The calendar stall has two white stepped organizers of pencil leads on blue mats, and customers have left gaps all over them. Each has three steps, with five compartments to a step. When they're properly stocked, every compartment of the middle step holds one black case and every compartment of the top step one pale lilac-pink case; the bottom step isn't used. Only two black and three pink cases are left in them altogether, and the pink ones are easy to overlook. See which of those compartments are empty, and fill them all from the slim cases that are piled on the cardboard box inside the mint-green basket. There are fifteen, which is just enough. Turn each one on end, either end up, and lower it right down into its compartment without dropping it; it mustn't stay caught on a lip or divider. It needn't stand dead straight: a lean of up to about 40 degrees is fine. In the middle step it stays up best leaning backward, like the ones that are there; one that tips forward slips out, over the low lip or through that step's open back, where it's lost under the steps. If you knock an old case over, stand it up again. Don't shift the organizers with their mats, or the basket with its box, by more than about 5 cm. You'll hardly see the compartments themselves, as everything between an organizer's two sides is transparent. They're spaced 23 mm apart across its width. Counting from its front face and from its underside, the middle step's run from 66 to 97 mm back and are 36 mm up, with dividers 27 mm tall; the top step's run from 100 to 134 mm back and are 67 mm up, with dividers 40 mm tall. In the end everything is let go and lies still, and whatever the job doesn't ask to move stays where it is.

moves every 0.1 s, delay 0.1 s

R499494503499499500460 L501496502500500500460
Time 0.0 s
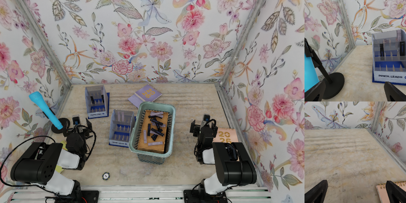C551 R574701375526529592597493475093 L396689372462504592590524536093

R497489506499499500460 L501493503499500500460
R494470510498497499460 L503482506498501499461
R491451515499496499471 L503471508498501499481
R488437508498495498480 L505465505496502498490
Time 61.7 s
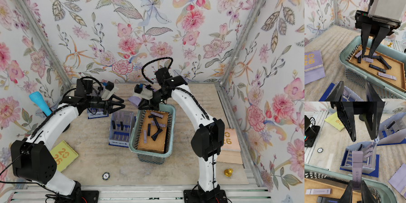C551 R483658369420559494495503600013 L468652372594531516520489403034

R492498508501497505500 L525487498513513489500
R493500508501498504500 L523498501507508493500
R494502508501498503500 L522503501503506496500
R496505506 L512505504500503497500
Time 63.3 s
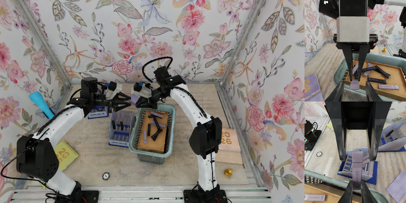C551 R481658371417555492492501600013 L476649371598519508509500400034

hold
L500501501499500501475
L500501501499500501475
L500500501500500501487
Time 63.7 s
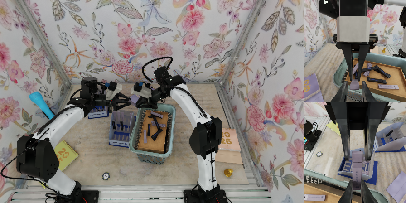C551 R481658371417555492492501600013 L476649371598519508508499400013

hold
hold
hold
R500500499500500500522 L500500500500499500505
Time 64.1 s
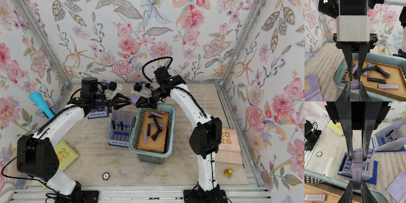C551 R481658371417555492492501600013 L476649371598520508508499400013

R500500499500500500522
R500500499500500500514
hold
hold
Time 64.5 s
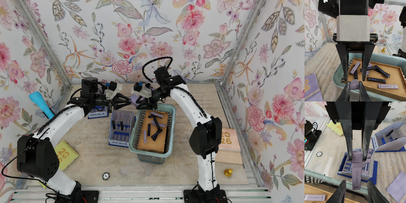C551 R481658371417555492492501600034 L476649371598520508508499400013

hold
R504497500
R508494500499501499500
R513493497493505496500 L495497499
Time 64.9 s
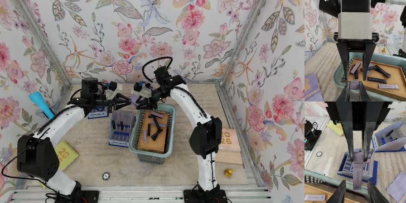C551 R482658372417555492492502600034 L476650372598520509509498400013

R516492494488509494500 L490495499
R513501487477517488494 L486495501498498502500
R510510482468525483494 L483494502495496504500
R508512478464531479500 L488492507491491508500
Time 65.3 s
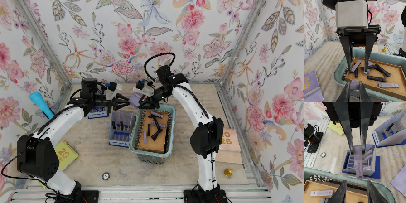C551 R485658370420560493505518598029 L474651372597522509511496401013

R507513474462535477500 L496494512488486512500
R508515472462539476500 L501500514485482515500
R511518473462542475500 L503506514481480517500
R514519476464545474500 L502511513479478517500
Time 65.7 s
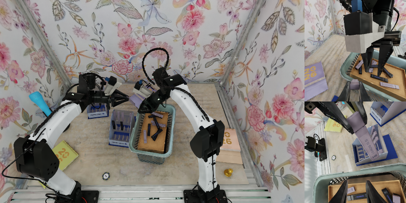C551 R486660363431573493541546579029 L474647376592534521526489404013

R516518477467546474500 L498514513479477518500
R518517477470548475500 L494519512479475518500
R520515477473549475500 L491521511480474518500
R522512479477550476500 L489527509481473519500
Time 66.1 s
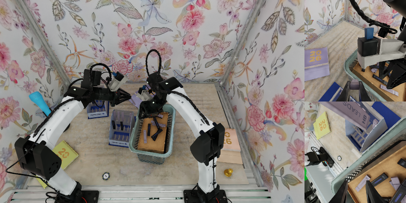C551 R488665356447585494577551538029 L475649379579552532548480414013

R523511480480551476500 L486531508483472519500
R525510481483552476500 L483534507485471519500
R527510481486552477500 L481535507487471519500
R528508483489553478500 L478532507490470519500
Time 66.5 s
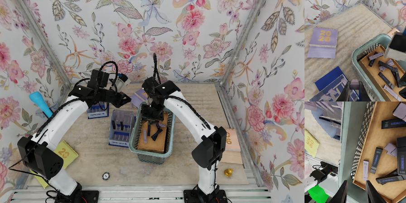C551 R492667350463593498593536490029 L473657379559569541571480432013

R530506483492554478500 L476530507492470519500
R530506486495552479500 L476530505495472518500
R530507487497550479500 L476531504496474517500
R527514491497540481500 L480537503497481513500
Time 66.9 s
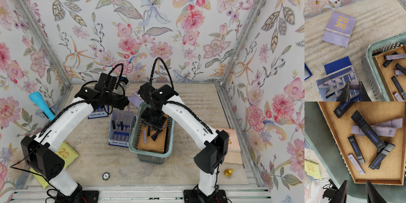C551 R497669345479598503582519445029 L469664380536579550587489453013

R523520494497531482500 L483539503498486510500
R519521497498519484500 L488534504499491506500
R515519498498511487500 L493521506502495503500
R511514499499506489500 L499505507504497501500
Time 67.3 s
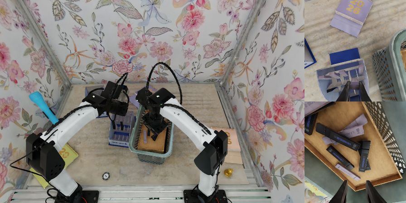C551 R501673344490599503568509427029 L464677379524584549593495463013

R510512499499504490500 L500498507504498500500
R509510500499502491500 L500495505503499500500
R509510500499501491500 L499496504
R508510500499501491500 L499497502
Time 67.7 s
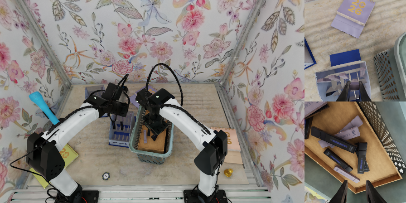C551 R501673344491600503567508426029 L465677380524583550593495463013

R508510500499501491500 L499497502
R507508500500501493500 L499497502
R505504499500500496500 L499497502
R504501499 L500498501
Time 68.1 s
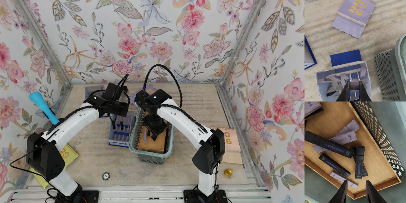C551 R503676344497600502566504425029 L464677380523583551593496464013

R503501499 L500498501
L500498501
L500498501
L500498501
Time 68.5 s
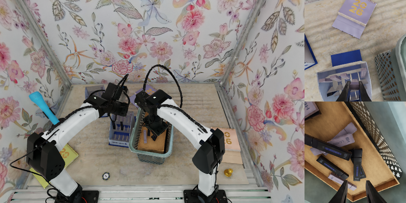C551 R503676344499600502566502425029 L464677380523583551593496464013

L500498501
L500498501
L500498501
L500498501
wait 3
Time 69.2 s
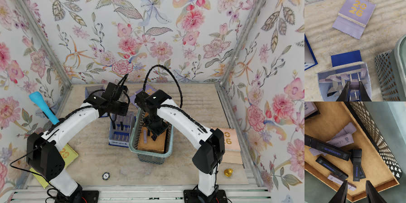C551 R503676344499600502566502425029 L465676381523582552593496464013

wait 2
R499501500 L500502499
R498503500499500500500 L501504500
R497507501 L500509500
R496510503498501500500 L500514500
R497513502 L499520499
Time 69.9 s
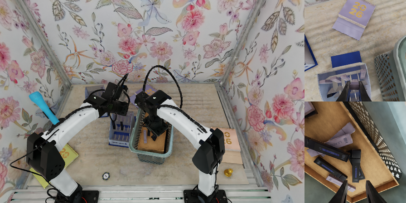C551 R504677343499600501566501425029 L465676381524581553593496464013

R497513502 L499526497
R497512501 L498528496
R497508501 L498528496
R496505502 L498525496
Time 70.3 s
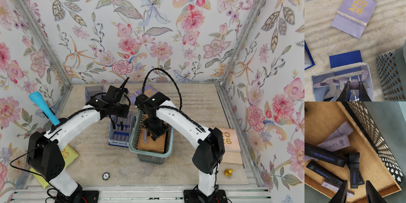C551 R504680343500600499566499425029 L465683381523582552593496464013

R496503502 L499521497
R496501502 L499515498
R497501501 L499512497
R497501501 L499509497
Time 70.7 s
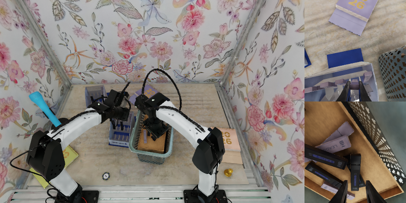C551 R503681343500600499566500425029 L464688381523582552593496464013

R498500501 L499507496
L498506496
L498507495
L498507495
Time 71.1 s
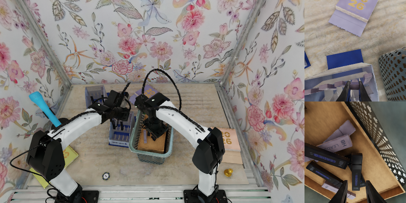C551 R503681343499600499566500425029 L465688381524582553593496464013

L498507495
L498505495
L499502497
hold
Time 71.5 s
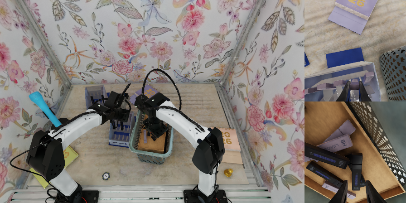C551 R503681343499600499566500425029 L464690380523583551593496464013

hold
hold
hold
hold
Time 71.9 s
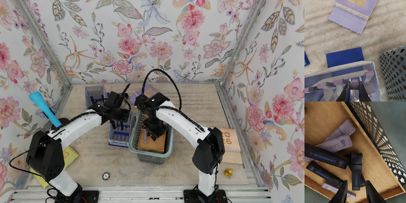C551 R503681343499600499566500425029 L464689380523582552593496464013

hold
hold
R500500500500500500480 L500501499500500500514
R500500501500500500480 L500501500500500500509
R500500501500500500490 L500500500500500500505
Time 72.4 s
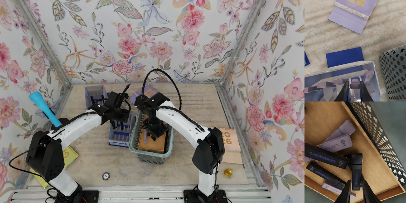C551 R503681343499600499566500425013 L464690379523583551593496464024

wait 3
R500501500500500500505
R500497500
R500494500
R499478501504500504500
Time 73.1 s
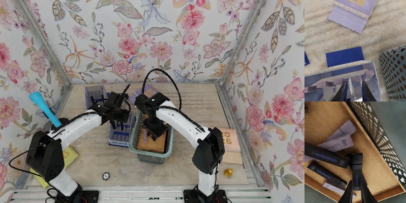C551 R502680344498600501566502425012 L464690379523583551593496464022

R500465500506500506500
R498456500508493511500 L501495501
R497450499510487514500 L500492500
R493462501509475515500 L500482496
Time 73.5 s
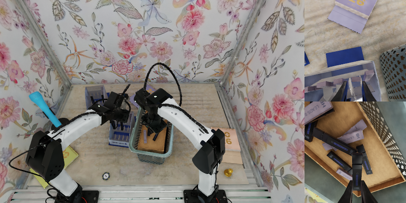C551 R500670346489599507568513428012 L464690380523583551593496464022

R489475504508465514500 L499472491
R483488509508456513500 L500468487500503498500
R478494513509451514500 L499470484499506497500
R474495517513449516500 L501480487497512494512
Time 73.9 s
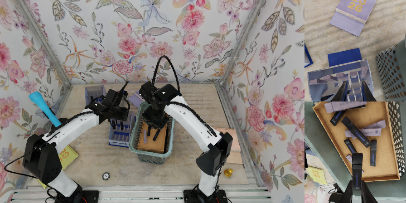C551 R498664347474596506586526455012 L464680378526580554593496462022

R473498519515448516500 L505488491496519492512
R473497519518448517500 L506491495497523489507
R473494520520448519500 L507488497499526487500
R473491521523449520500 L510483496502528485500
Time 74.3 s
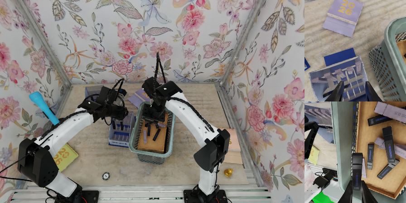C551 R492665352460592501592540501013 L464677376540579546584487448034

R474489522526449521500 L512478496505529483500
R475488522529450522500 L513473496508529481500
R477487522531451523500 L512469496511529480500
R478486522533452523500 L513466495513528480500
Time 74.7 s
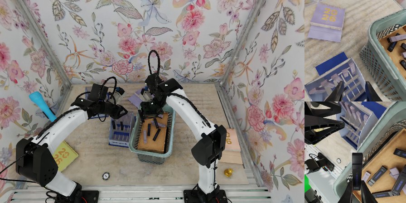C551 R488664358445583498572549548013 L465673376561570537568478430034

R479484522536453524500 L513464494514528480500
R481483522538455524500 L512463493515527481500
R483482521540456525500 L510462492516526480500
R485481521541459525500 L507462492518525480500
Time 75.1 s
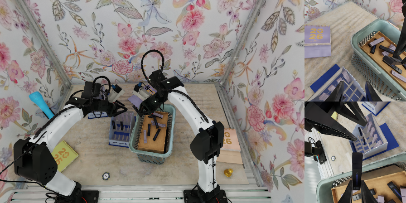C551 R485662365432573496536539585013 L467665375579554529546479414034

R486480520542461525500 L505463491518525480500
R488482516535468521500 L502463489519524480500
R489484512529474518500 L500463488519524480500
R491486506520482513500 L504468489517521482500
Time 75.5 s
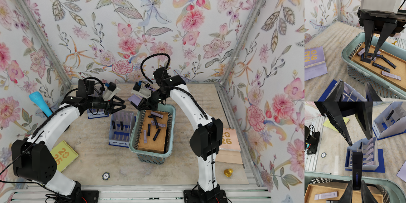C551 R483660371422562495503512599013 L468655373591536520526488404034

R493489502512488510500 L508473491515519484500
R494491501507493508500 L517484494510514488500
R495493501504495507500 L524493497506510492500
R496494501503496506500 L524502499502507495500
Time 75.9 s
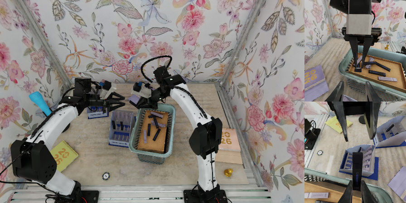C551 R482658371419559494495504600013 L471648372596523514514502401034

R496495501502497505500 L522508500498505496500
R497497501501498504500 L511511503496503497500
R498498500 L505512505495501499500
R499500500 L502512504495501499500
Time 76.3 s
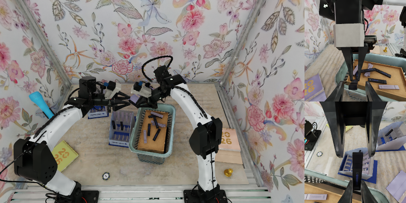C551 R481657371417555493492501600013 L476646371597520511510504401034

R500502500 L502513503495501500500
R500503500 L502513503495501500500
R500503500 L502514503494501500500
R500503500 L501512502495501500500
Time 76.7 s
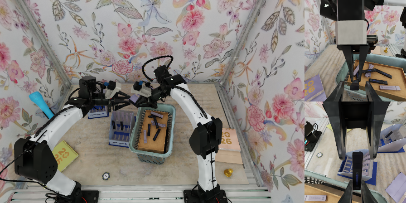C551 R481656371417555493492501600013 L476648372597520511510503401034

R501503499 L501508500496502500500
R501502499 L501502498
L500499498
L500498497
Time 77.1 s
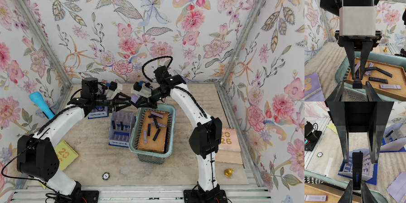C551 R481657371417555492492502600013 L476650372597521510510499400034

L500498498
L500498499
L500498500
L500498501
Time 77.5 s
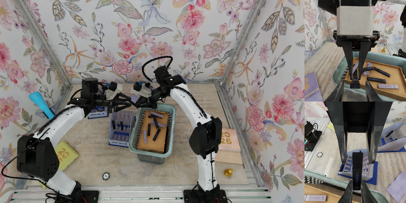C551 R481657371417555492492502600013 L476650371598520508509498400034

L500497501
L500497501
L500497501
hold
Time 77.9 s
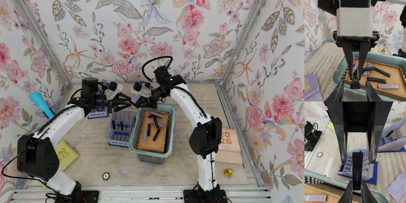C551 R481657371417555492492502600013 L476650372598520508508499400034

hold
hold
hold
L499500500500499500475
L500500500500499500475
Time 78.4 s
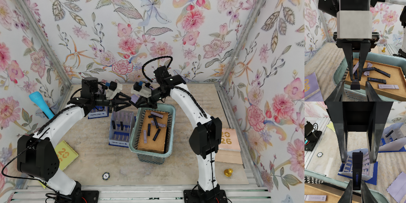C551 R481657371417555492492502600013 L476650372598520508508499400021

L500500500500499500488
hold
hold
hold
R500499500501500500522
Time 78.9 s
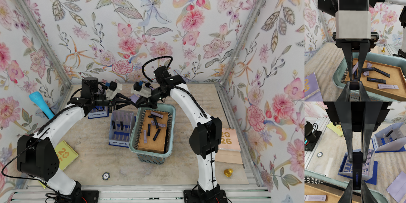C551 R481657371417555492492502600013 L476650371598520508508499400013

R500499500500500500522
R500499499501500500514
hold
hold
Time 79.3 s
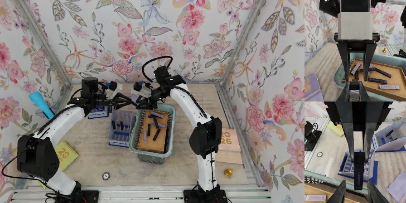C551 R481658371417556492492503600034 L476650372598520509509499400013

R499496500
R503493500 L499499498
R507490501 L499499498
R513490499497503497500 L495498498
R518489497494506494500 L490498498
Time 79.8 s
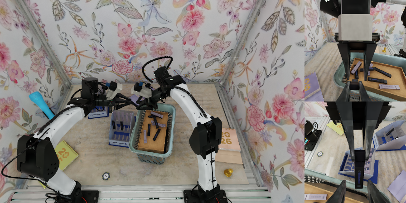C551 R483658371418556492493504600034 L476650372598520509509499400013

R516497493488513488494 L486500500495496504500
R514508488481519482494 L483502502491492507500
R513514484478525478500 L487508506484484513500
R512516482477528476500 L492511509479477519505
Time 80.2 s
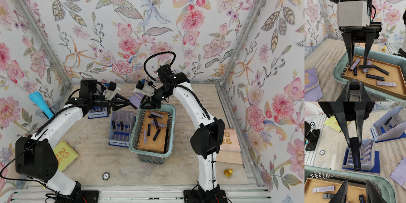C551 R487658370425566496510516598029 L473652372596526513515492402013

R513517481478531475500 L492519507476470523500
R516518482479533475500 L491525505473466526500
R520519484481536475500 L482533501473461527500
R522518486483537475500 L474535502475458528500
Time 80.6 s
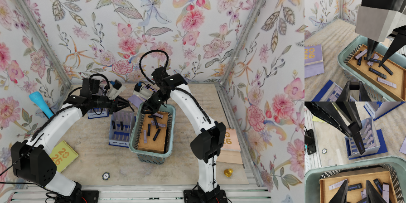C551 R490662364442582501542528587029 L473657372580552529545478414013

R525515486486538476500 L469538501480460526500
R526512487489539476500 L469537500485463523500
R528509488493540477500 L476539502491473517500
R529506488495540478500 L484544501494481512500
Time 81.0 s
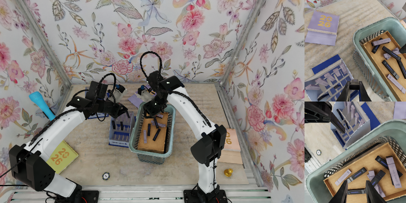C551 R496665360464593508574524563029 L467668371554574541575480437013

R530505490498538480500 L493544503497489507500
R530506492500536481500 L501538506500493503500
R525513494499528483500 L507528509503496500500
R519519496498521485500 L511524510504497499500
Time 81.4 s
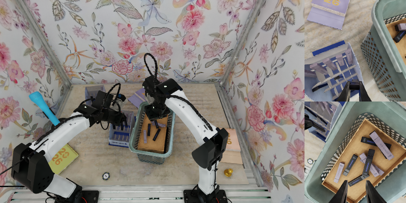C551 R503666356484598514593510535028 L465683368545580540581482445013

R512520499498513489500 L510517510504498499500
R508519500498508491500 L509514509503498499500
R504513501499504494500 L505510509
R501509502499502496500 L503508508
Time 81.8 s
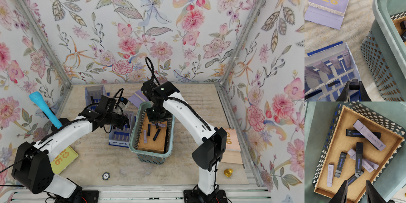C551 R506670355493599513597504525028 L468686369546578543581482445013

R500507502500501497500 L502508507
R499507502500501497500 L502508506
R499507502500501497500 L501508505
R499506503500501497500 L501509505
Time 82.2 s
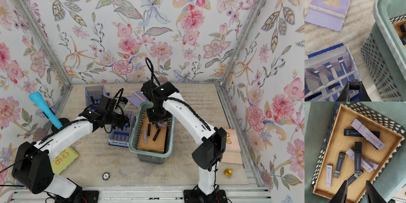C551 R506671355494599513597503524028 L468686370546577544582483445013

R499506503 L501508504
R499506503 L501504503
R499505502
R499503501
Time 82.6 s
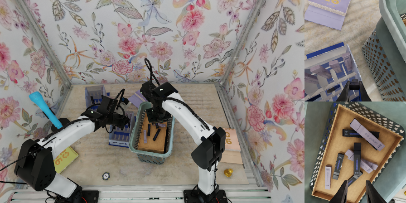C551 R506672356496599513597501523028 L468688370545578543582483446013

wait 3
R499501501 L501500500
R499503501499499500500 L500502500
R499508503497499499500 L500507500
R498513504495499499500 L500511500
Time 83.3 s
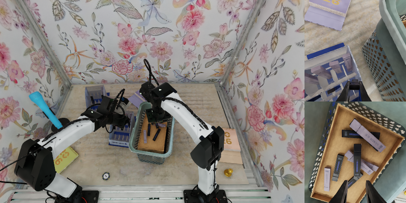C551 R506673356497599512597500523028 L468688371545578544582483446013

R498514504495500499500 L499516499
R499512503495499500500 L499519498
R499508501497499501500 L498518497
R500506500 L497516497
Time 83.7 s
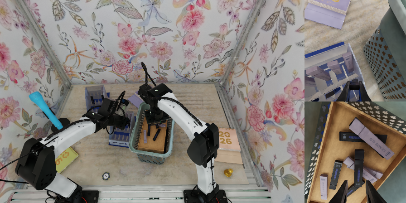C551 R505678357500600507597499524028 L468693370545578544582483446013

R502505499 L497514496
R503505498 L497512496
R503502498 L498510496
R502499498 L497510495
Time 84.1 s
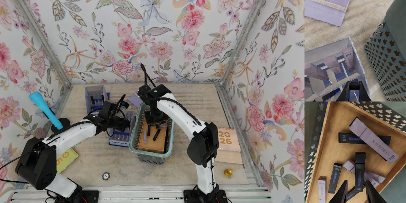C551 R505680357500600507597498524028 L468695370546577545582483446013

R502498498 L496510494
R502497498 L496510493497501502500
R503497498 L495510492497501502500
R503497498 L495510492497500502500
